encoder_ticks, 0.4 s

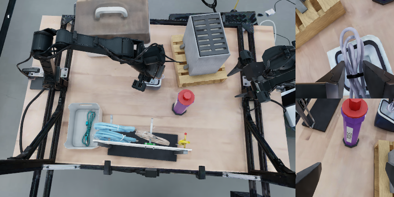R joints 15 42 61 -69 -2 -1, -52 -277 255, -18 63 -76, 96 28 0, 77. L joints 3 109 87 -44 -2 28, 29 8 122, 6 -41 -91, -91 36 -22, 22. Camera -307 12 942, 27 2 -96, 5 -100 0
2220,2522,2744,1268,2028,2039,77,2088,3288,3039,1549,2023,2367,22

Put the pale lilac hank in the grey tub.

2220,2522,2744,1268,2028,2039,78,2089,3288,3026,1569,2027,2370,0
